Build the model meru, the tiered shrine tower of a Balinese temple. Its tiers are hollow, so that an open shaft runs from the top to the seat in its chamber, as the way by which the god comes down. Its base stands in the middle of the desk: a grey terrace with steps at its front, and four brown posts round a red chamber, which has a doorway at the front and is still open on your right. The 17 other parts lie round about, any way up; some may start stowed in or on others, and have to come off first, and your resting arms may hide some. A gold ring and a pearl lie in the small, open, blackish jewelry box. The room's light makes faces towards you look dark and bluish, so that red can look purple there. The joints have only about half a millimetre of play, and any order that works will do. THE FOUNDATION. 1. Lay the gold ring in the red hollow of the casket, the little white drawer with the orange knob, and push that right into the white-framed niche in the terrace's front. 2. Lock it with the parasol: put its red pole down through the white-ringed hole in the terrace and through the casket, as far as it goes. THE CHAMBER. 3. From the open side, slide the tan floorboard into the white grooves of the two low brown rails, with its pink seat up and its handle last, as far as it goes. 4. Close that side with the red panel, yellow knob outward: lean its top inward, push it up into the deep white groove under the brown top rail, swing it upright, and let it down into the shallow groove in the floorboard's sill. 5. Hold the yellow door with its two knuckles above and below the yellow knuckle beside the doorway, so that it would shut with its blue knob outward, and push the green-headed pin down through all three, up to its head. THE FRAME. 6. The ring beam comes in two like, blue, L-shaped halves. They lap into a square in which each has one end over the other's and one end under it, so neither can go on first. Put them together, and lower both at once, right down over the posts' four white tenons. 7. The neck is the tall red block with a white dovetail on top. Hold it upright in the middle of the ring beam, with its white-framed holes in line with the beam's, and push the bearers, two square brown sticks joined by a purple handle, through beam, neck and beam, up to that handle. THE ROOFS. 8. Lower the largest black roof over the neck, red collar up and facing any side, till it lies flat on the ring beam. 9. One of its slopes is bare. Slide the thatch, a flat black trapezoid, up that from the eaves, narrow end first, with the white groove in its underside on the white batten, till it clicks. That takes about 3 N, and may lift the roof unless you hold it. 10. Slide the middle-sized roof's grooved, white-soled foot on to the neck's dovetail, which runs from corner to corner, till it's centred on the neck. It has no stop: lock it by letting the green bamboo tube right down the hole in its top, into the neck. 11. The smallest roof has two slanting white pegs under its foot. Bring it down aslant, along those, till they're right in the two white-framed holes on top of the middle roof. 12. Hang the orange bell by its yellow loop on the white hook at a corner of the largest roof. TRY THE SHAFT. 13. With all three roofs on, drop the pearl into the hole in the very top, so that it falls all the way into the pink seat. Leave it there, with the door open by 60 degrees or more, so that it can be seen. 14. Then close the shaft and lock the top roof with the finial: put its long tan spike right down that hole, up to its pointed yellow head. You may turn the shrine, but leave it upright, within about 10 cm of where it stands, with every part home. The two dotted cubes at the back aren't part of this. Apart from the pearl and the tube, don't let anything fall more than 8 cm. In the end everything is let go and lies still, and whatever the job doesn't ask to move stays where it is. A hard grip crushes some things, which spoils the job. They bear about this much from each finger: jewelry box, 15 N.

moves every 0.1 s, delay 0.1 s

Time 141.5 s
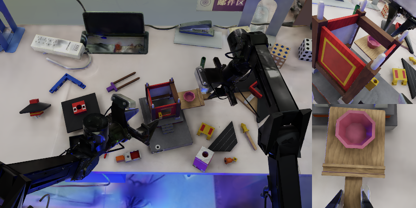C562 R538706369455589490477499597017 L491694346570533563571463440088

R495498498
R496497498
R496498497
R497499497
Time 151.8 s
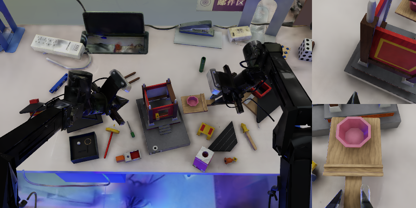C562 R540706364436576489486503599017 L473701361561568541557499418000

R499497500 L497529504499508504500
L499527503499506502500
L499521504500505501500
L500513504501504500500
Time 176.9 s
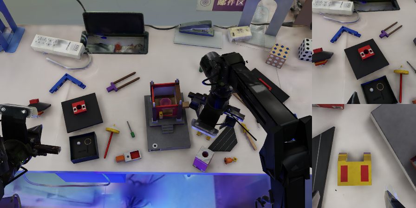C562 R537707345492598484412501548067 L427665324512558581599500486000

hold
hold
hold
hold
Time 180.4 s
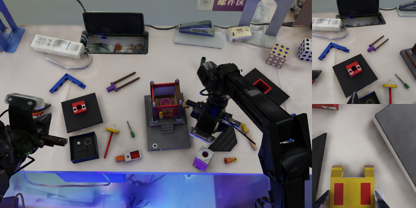C562 R536715344492598485412500548043 L436659332524547585597497475000

L529490523513508493507
L525491518511507494500
L527490515511508494500
L532491514513509493505
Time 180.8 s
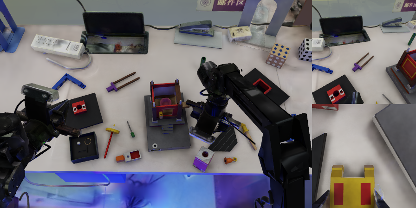C562 R536715344492598485412500548043 L445657339534533588594494466005

L526493510510507494505
R500489500 L526491507511508493509
R501478499 L532490506513509492506
R501482499 L526493503509508494500
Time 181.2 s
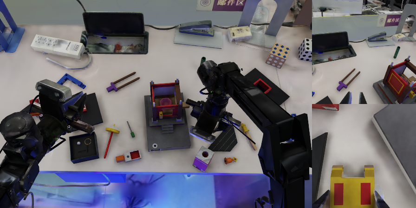C562 R536712344492598485412500548043 L457656342547519586588491454014

R501476496500505502490 L521491500508507494506
R501467494501510503490 L522492498509507493506
R501460493501512503490 L526495496509508493500
R502460491501515503490 L527492493510509492506
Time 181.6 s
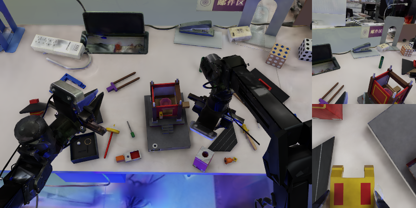C562 R535701343488598486416497555043 L466655342556508582583490445019

R503463487500516504490 L528491490511510492506
R502468489500515504490 L523492490509508493500
R501472490499516505490 L524491484510509492500
R499473490498519506490 L529491479511512490500
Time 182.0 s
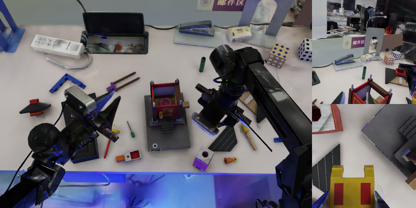C562 R536690339482598489428494569043 L475653339565494575575490434025

R499481494499514504490 L519493485508509493500
R498483495498514505490 L517491481508508492500
R497482495498517506490 L520491475509510491500
R498484496499513505490 L516494480507508493500
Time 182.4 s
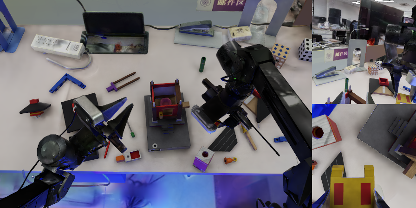C562 R535682336474596491443492582043 L485652331574480564564490424025

R497485497498513505490 L513491478508508492500
R497485497496516506490 L516492472508510491500
R497486498498513505490 L513494476506509493500
R496484498497514506490 L513490484506507494500
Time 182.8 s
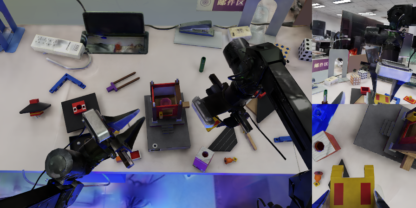C562 R534678335468594493458492590043 L491650323579469553553492416025

R495483498496517507490 L516490489505505494500
R494480497495520509490 L512492492503503496500
R494479497494520509490 L503494497
R493480498493520510490 L498497500
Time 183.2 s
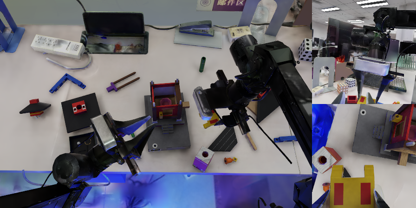C562 R533672334459591495479496598043 L495648320580464547548493413025

R493480498493520510490 L498498500
R493480499493519510490 L498498500
R493480500492519510490 L498498500
R494480500492519510490
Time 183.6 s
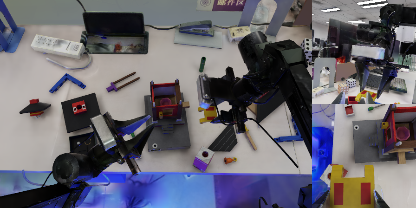C562 R531666333449586497503505600043 L495647320580463547549493413025

R494480499491518511490
R493479500491518511490
R493480501490518511490
R493479500490517511490
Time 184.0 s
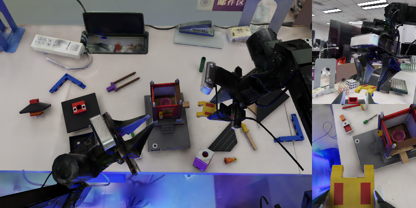C562 R529659332439579499524519595043 L495647320580463548549493413025

R493478500490516512490
R493478500490516512490
R493478500489516512490
R493479500488515512490
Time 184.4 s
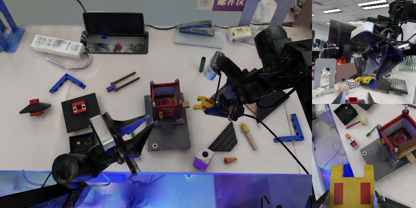C562 R527653331430571502539536585043 L495647320580463548549493413025

R493480500488515512490
R492480500487514512490
R491479500487513512490
R490481500486513512490
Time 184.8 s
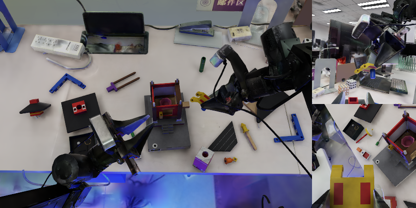C562 R524647331422563504548555568043 L495647320580463548549493413025

R490481499486512512490
R488482499486511512490
R486484499485510512490
R481488499485509512490
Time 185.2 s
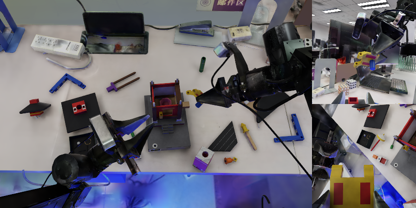C562 R520642330415553505549573548043 L495647320580463548549493413025

R477491500484509512490
R473496499486507511490
R473498499488505510490
R476499499491503508490
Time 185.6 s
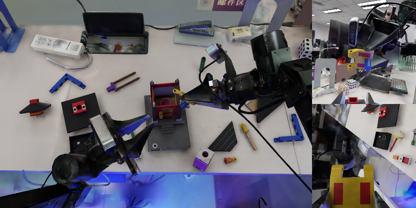C562 R511643328410544503543586526043 L495647320580463548549493413025

R484497500495502506490
R488496499497502505490
R489496498498501505490
R489496498498501505490
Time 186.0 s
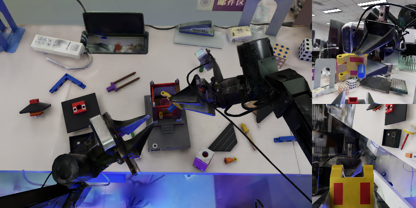C562 R506644327408540502540590517043 L495647320580463548549493413025

R491496498499500504490
R492496498499500504490
R492497498500500504490
R492496498500500504490
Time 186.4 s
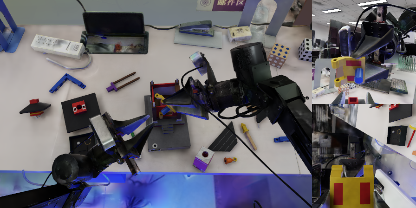C562 R503645326407538500538592512043 L495647320580463548549493413025

R493495499500500503490
R496495500
R498495501502500502490
R499496501503500502490
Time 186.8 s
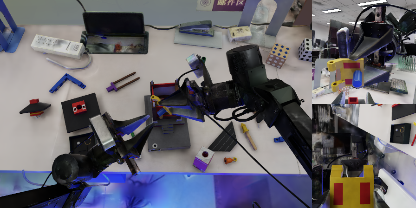C562 R501645326407537500536593510043 L495647320580463548549493413025

R499495501503500502490
R499495501503500502490
R499495501503500502490
R500496500
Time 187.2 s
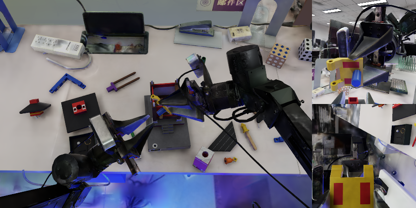C562 R501645326407536501535593511043 L495647320580463548549493413025

R500498500
hold
hold
hold
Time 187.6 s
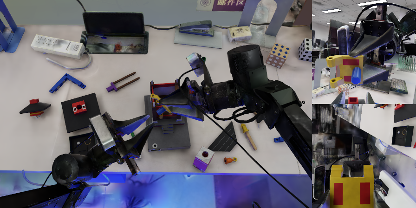C562 R501644326406535501535593512043 L495647320580463548549493413025

L505498503
L509496506
L508497506
L507499506499500502500
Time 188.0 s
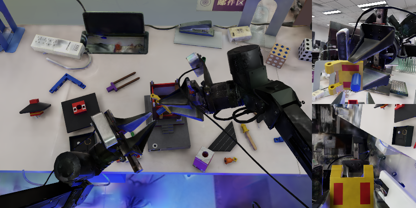C562 R501644326406535501535593512043 L497646321579462548549493413025

L507499506
L507499506
L507500505
L507500505
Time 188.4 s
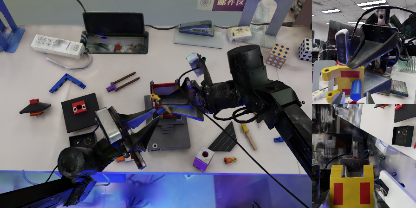C562 R501644326406535501535593512043 L499644323580463547549493413025

L507499505
L505500505
L503501503
L502502502
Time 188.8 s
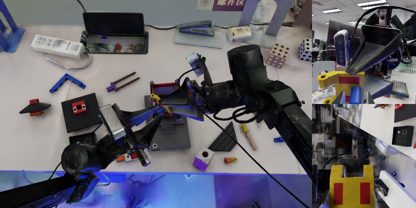C562 R501644326406535501535593512043 L500644324580463548549493413025

L501502502499500501475
L501502502499500501475
L502501501499500501489
L501501501500500501491
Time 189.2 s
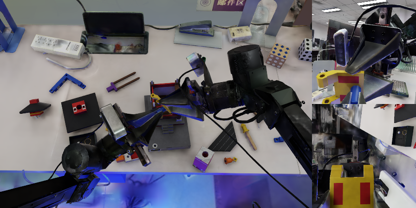C562 R501644326406535501535593512043 L501644324580463548548493413010

L500501501500500501491
L500501500500500500491
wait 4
R499500499500499500514
R499500499500499500512
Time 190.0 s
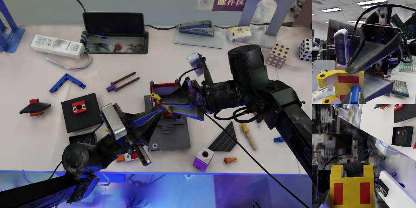C562 R501644326406535501535593512046 L501644324580464548549493413010

R500500499500500500508
R501500502
R501500502
R501501502
R501501502
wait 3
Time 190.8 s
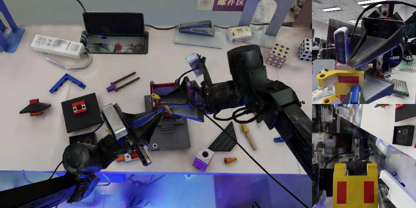C562 R501644326406535501534593512054 L501644324580464548549493413010

hold
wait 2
L496490507498498502491
L491481513497495504491
L483487522494491507491
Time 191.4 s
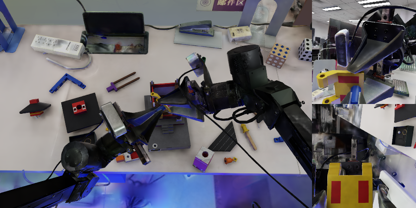C562 R501643326406534501534593514054 L500642325581467549549492413010

R500502499 L473496530493486508491
R500503498 L476497527495487505491
R500502499 L474500524495487505491
L474509521492488508491
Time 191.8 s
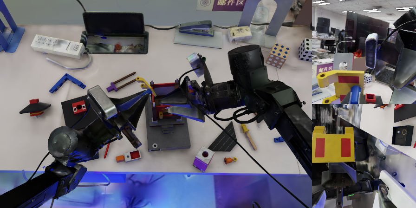C562 R501644326406535501535593512054 L492641333575477562561491422010

L479507516493491507491
L478508515493491507491
L472511515492490509491
L477508512493491507491
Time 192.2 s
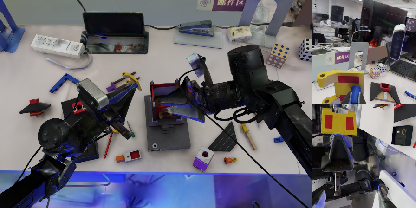C562 R501644326406535501535593512054 L482644339568490573572490431010

L475510510493491507491
L470512509491490508491
L475509507493492506491
L474510504492492507491
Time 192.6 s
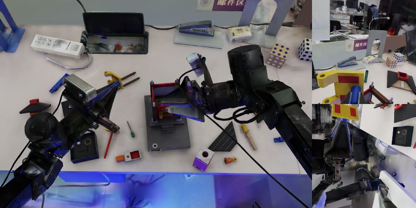C562 R501644326406535501535593512054 L472647342559503581580490441010

L468512503491490508491
L473509502493491506491
L473511500492492506491
L468513497490491507491
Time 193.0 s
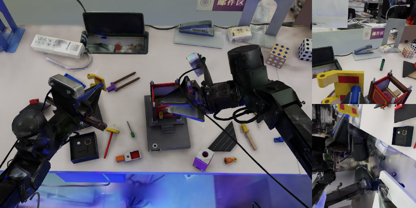C562 R501644326406535501535593512054 L461651343550515586587491451010

L472510497492492506491
L473512494491492507491
L469514490489491507491
L472511491491492506491
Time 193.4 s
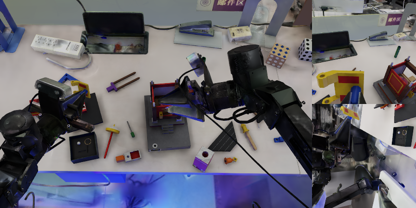C562 R501644326406535501535593512054 L450655340538529588592493462010

L473512488490493506491
L471514484489492506491
L474512485490493505491
L475513482490493505491
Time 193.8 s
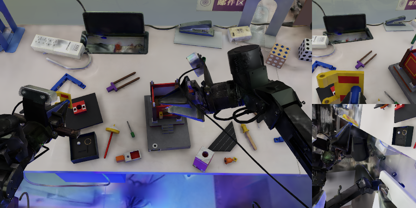C562 R501644326406535501535593512054 L439659335527541587596495472010

L473513478489492506491
L476511480490493505491
L479512480490494504491
L480512479490494504491
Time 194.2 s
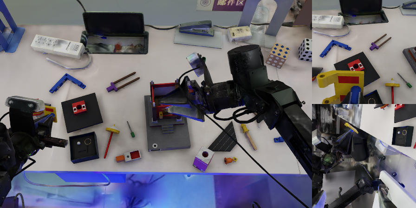C562 R501644326406535501535593512054 L430664328517553583598498482010

R510497500 L488507486493496503491
R521493500 L495503494497499502491
R526494502500500497500 L498501498
R524495502501500494500
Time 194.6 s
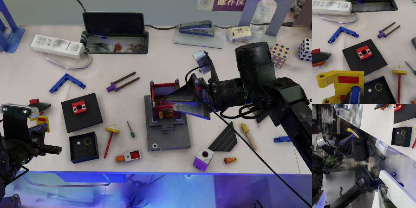C562 R507641327406535502535593513054 L427665324512557581599500485010

R508513505502500490500
R494530507503501487500
R489536510503501486500
R489535511505502486495
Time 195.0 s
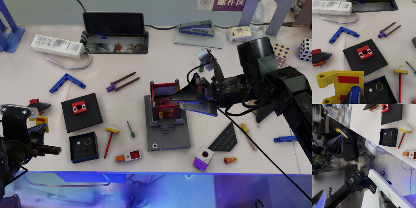C562 R506648329412547502547587517054 L427665324513557581599500485010

R488536512506502486495
R488533511507502487500
R489535511507503487493
R488536510508503486494
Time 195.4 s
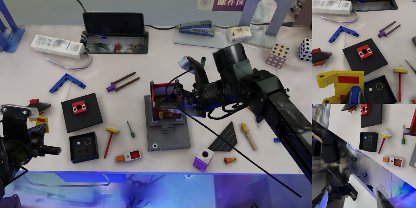C562 R501660332420560507560577523047 L427665324513558581599500485010

R489532509507502487500
R490533509508503487493
R489535509509503486493
R491529508508502488500
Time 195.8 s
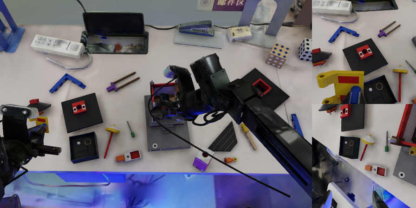C562 R495672334431571514571564529038 L427665324513558581599500484010

R491529507509503487493
R490533507510503486494
R492527505508502489500
R493527505510503488493
